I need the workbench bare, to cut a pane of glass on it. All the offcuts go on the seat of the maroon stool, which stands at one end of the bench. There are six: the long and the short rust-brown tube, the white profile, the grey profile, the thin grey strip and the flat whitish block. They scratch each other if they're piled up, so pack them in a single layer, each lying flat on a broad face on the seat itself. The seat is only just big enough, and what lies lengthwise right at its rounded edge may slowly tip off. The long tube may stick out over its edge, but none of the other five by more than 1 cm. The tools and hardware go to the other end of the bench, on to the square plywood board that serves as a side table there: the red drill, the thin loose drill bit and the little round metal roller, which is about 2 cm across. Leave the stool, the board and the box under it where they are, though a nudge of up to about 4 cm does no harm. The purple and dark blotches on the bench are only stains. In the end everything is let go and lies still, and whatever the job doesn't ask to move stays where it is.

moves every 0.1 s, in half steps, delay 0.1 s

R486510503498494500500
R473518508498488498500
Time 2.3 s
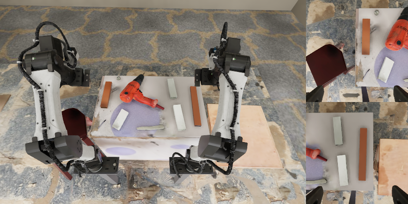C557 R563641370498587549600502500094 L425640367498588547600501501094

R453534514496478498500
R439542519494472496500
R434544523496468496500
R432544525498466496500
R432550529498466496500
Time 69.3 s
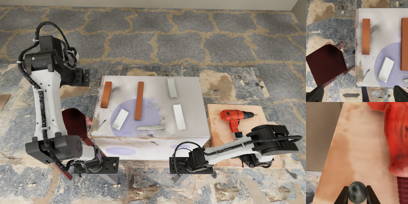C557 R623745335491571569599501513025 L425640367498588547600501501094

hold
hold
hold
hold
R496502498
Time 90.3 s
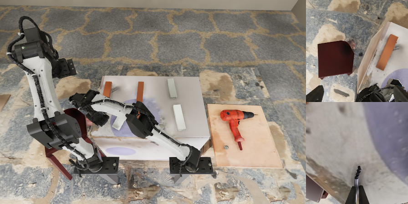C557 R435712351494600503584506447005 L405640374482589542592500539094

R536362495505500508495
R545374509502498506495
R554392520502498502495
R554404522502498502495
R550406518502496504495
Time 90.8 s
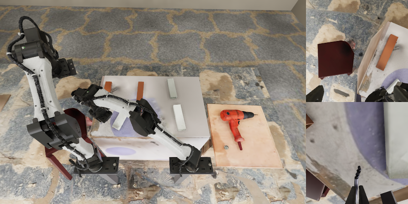C557 R441705354497600501583503445005 L405640374482589542592500539094

R545406509503494508495
R542412501505492508495
R542416499505492510495
R535418505507494514495
R533420512509494517495
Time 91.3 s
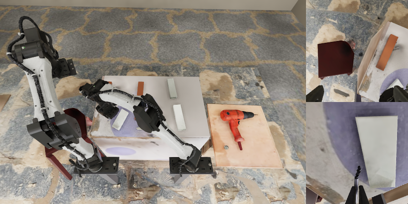C557 R450703356502600499583497445005 L405640374482589542592500539094

R533420516510494519495
R538422519510494519495
R538422521510494519495
R542426521510494519495
R546428519509494517495
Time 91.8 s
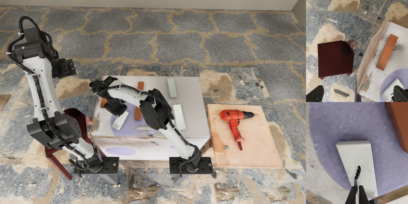C557 R461702360503600498583497444005 L405640374482589542592500539094

R552428520509494517495
R556428522510492519495
R562430523511492519495
R566430523511492519495
R566432525511492519495
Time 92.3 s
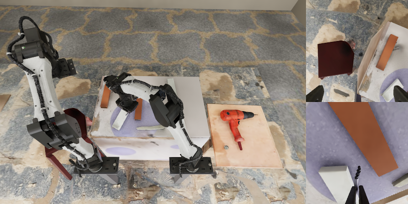C557 R475702365502600498582497444005 L405640374482589542592500539094

R568436525511490517495
R570438523511490517495
R570440521511490515495
R570442519511490515495
R570442521511488515495
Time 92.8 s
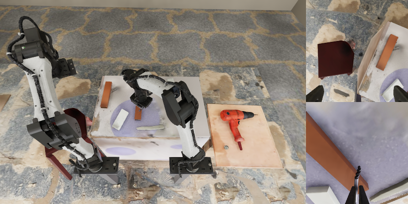C557 R493701371501600498582498443005 L405640374482589542592500539094

R572444519511488515495
R571444517513488515495
R571446515513488515495
R571446513513488513495
R571448515513488513495
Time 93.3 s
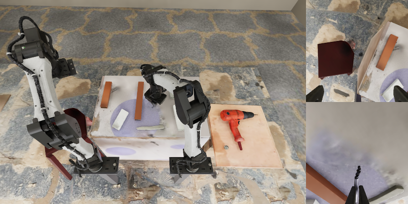C557 R511700376500600497582498443005 L405640374482589542592500539094

R571450513515488511495
R571450511515488511495
R571450509515488511495
R573450510515488511495
R573452508515488511495
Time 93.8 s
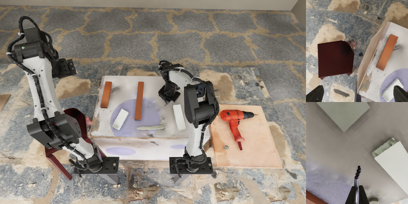C557 R528700379499600496582499443005 L405640374482589542592500539094

R573452506517488509495
R572452502517488509495
R572452502517486507495
R572454502517486507495
R572456500517486507495
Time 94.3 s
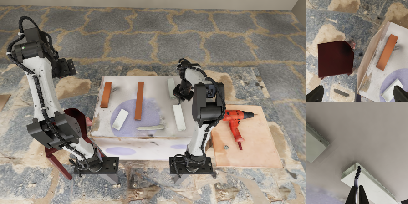C557 R547700380497600496582500442005 L405640374482589542592500539094

R572458499517488507495
R572462497516488505495
R572466495516488505495
R570468495514486503495
R570470493514486503495
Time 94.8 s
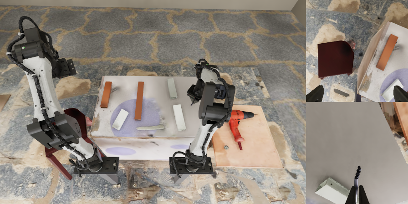C557 R566700380495600497581502442005 L405640374482589542592500539094

R572474493514486503495
R572478495514488503495
R572480493512488501495
R572484495512486501495
R572480497514486501495
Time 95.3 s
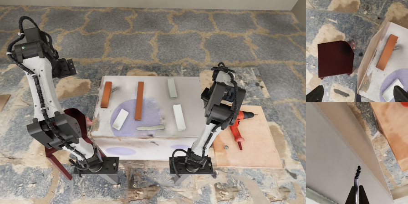C557 R583702375494600497582503442005 L405640374482589542592500539094

R576482498516488499495
R576484498518488499495
R574488498516488499495
R572496499516488497495
R570502499516488497495
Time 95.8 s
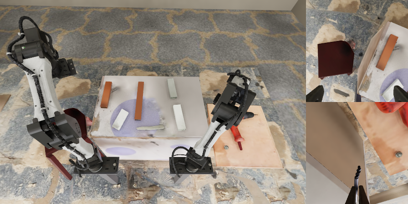C557 R599706369492600496582504443005 L405640374482589542592500539094

R568504497516488495495
R570506495516488495495
R572508495516488495495
R574508494515490493495
R576508494515490493495
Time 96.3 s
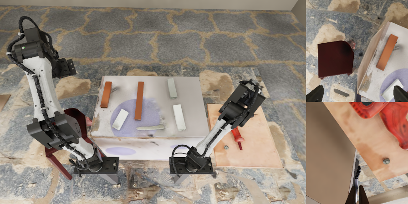C557 R613715362491599496582506443005 L405640374482589542592500539094

R578506494517490491495
R580504494515490491495
R582504492515490491495
R582504492515490491495
R579504488513490491495
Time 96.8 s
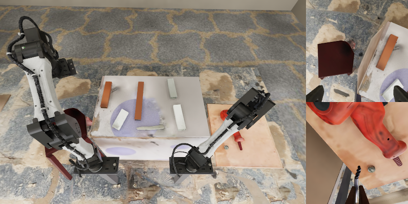C557 R626724355490599498582507443005 L405640374482589542592500539094

R579506486513490491495
R581506486511490491495
R581504486511490491495
R579506484511490491495
R579508484511490489495
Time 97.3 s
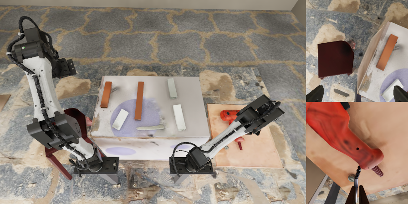C557 R640733347489599499582508443005 L405640374482589542592500539094

R571508485509490489495
R567510489509490489495
R562510493509490489495
R550496502507490489495
R544494505507492489495
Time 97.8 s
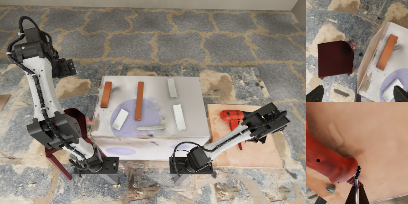C557 R650743341489599500583509445005 L405640374482589542592500539094

R543488507507492489495
R545490507507494489495
R542488505507494491495
R538484505507496491495
R535480507507494489495
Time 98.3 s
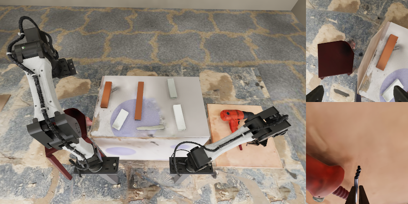C557 R654748338490599501583509445005 L405640374482589542592500539094

R533478510507494491495
R533478510505494492495
R533478510505496492495
R529476508505496492495
R525472510505496492495
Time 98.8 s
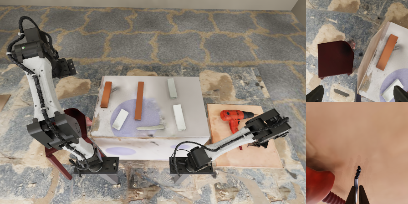C557 R656751337490599501584509446005 L405640374482589542592500539094

R525468512505496492495
R525466514505496492495
R525464514505496490495
R523464514505496492495
R521464512505496492495
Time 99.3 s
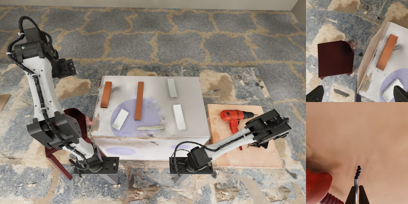C557 R656752337490599501584509446005 L405640374482589542592500539094

R521466512505496492495
R517468511506498494495
R515470511504498494495
R513472509504500494495
R509474509504500496495
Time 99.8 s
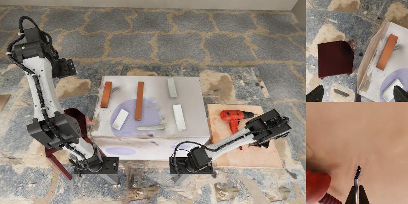C557 R658751338491600501585508447005 L405640374482589542592500539094

R507478508
R502488506
R496498504
R494502502
R494502500
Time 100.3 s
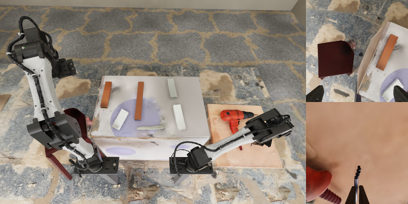C557 R660748338494600503585506447005 L405640374482589542592500539094

R494502500
R494502498
R496502498
R496502498
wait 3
R494514496
R492526495
R492526495
R492534497
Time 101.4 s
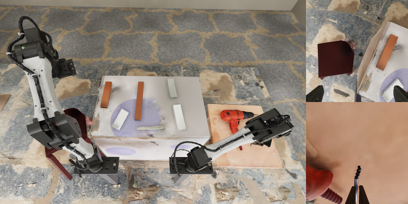C557 R659748338493600503585507447005 L405640374482589542592500539094

R494540496
R496544496
R494550496
R492554497
R490556495
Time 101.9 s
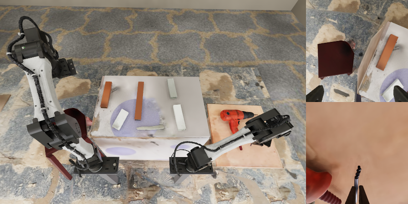C557 R660748339495600504585506447005 L405640374482589542592500539094

R490560495
R488564495
R486562495
R490556495
R492548497
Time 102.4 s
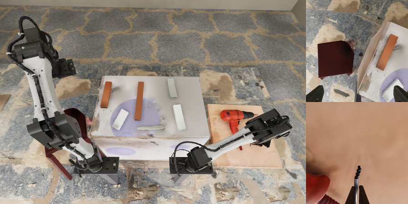C557 R660750339495600504585506447005 L405640374482589542592500539094

R494546496
R492546497498500502523
R492546497498500502523
R492540497498500502517
R494526496
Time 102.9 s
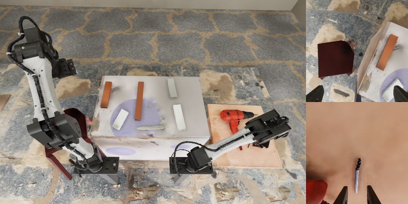C557 R659754338494600503585507447027 L405640374482589542592500539094

R498510498
hold
hold
R496500496
R496500496
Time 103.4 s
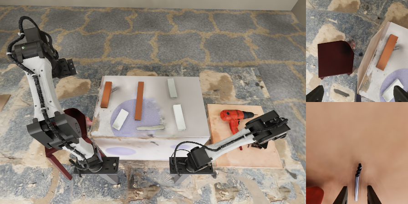C557 R659756338494600503585507447027 L405640374482589542592500539094

R496500496
R496500498
R496500498
R496500498
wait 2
R502490498 L514508503496506502460
R504482500500500498500 L529514506494512504460
R510462501502500496500 L551526508490522507476
R514442505502500494500 L565534511487530509495
R510420503 L569536513487534511500
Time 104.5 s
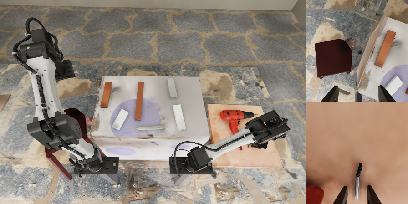C557 R659756338494600503585507447027 L410643375485590540594501533052

R508400503502500496500 L567536515487536513500
R508388501500500498500 L567536515487536515500
R506388502 L567534517489538515500
R502394500500500500500 L567536515489538515500
R506392500 L565540515489538515500
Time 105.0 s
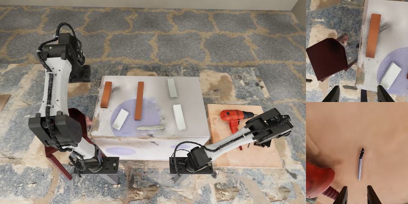C557 R658746338493600503585508447027 L426651376490594534599507509051

R514394501 L567544513489540515500
R520394502 L569548513489540513500
R522412502502500494540 L569550511487540513500
R518428501502500494540 L569552511487542511500
R516442501502500494540 L569554509487542511500
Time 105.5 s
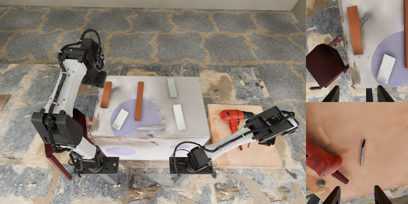C557 R658737338491600502585509447056 L441658376494595530598512483051

R514446501502500494527 L571558505485544511500
R518446501503500492517 L572558499487544509500
R520446502503500492500 L574558494487544509500
R520452502503500492500 L573560488486544507500
R516466501502500494500 L575558488486546507500
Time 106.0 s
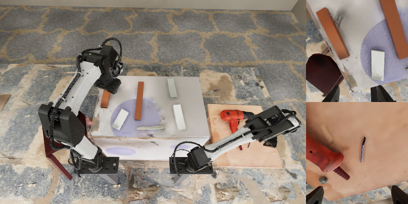C557 R658733338492600502585508447093 L455666374497597523589513456051

R504486498 L575560482486546505500
R498502496 L575560478488546503500
R496508498 L574560472488546503500
R498508498 L578558470486548501500
R500508500 L580558466486548499500
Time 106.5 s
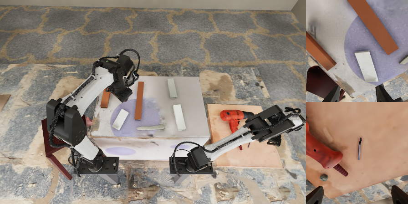C557 R660729338493600503585507447093 L468675370499598518573513433051

R500508500 L577560462486546497500
R500508500 L575560454486546497500
R500508500 L575558452488546497500
R500508500 L575558452488546497500
R500506500 L574558450488546497500
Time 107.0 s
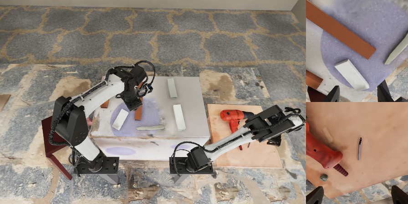C557 R660729338493600503585507447093 L482683362504599513552509415051

R500508500 L572558448488546495500
R500508500 L568554449488542495500
R500506500 L551544460490532497500
R500506500 L545540464490528497500
R500506500 L539538465490526497500
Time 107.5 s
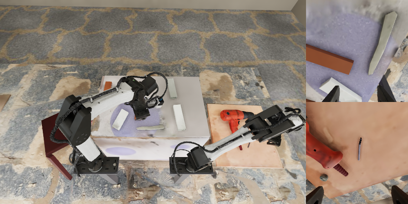C557 R660729338493600503585507447093 L493690354509599508530505405051

R500506500 L535538463490524499500
R500506500 L533536465490522499500
R500506500 L526532472490518499500
R500506500 L522530474492516499500
R500506500 L518530475490516501500
